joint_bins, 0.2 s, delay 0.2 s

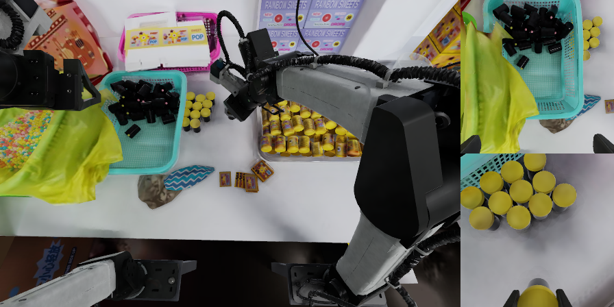R joints 24 114 87 -33 -16 -26, 428 12 93, 32 45 -83, 81 -59 -1, 31. L joints 14 78 98 -83 7 12, 281 278 305, 47 0 -88, 0 -100 0, 94. Camera 57 0 554, 44 2 -90, 2 -100 -2

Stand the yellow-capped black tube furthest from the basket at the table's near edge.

128 128 128 128 128 128 68 128 128 128 128 128 128 255
